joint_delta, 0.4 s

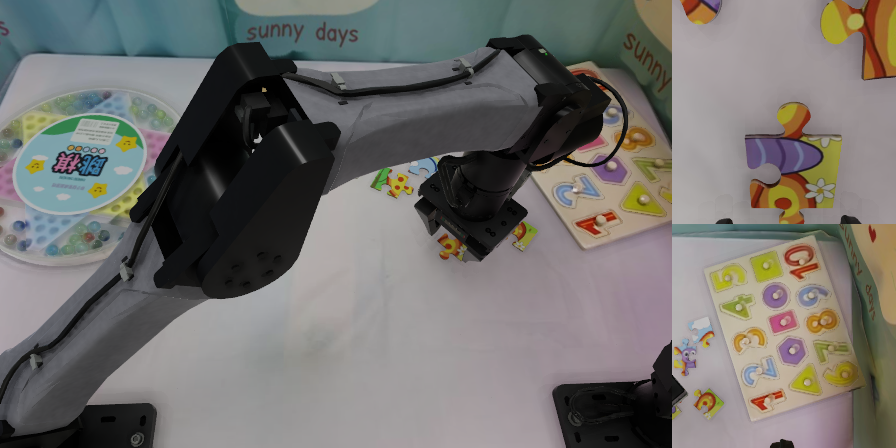R joints -14 76 100 -84 -5 -11, 273 -359 313, 49 -2 -87, -3 -100 0, 0. L joints -64 144 130 -76 1 -16, 209 -128 26, 0 0 -100, -76 -65 0, 50. Camera -61 44 533, 50 -5 -86, -5 -100 3

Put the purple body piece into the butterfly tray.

R500503498499501502500 L498500500502500495501
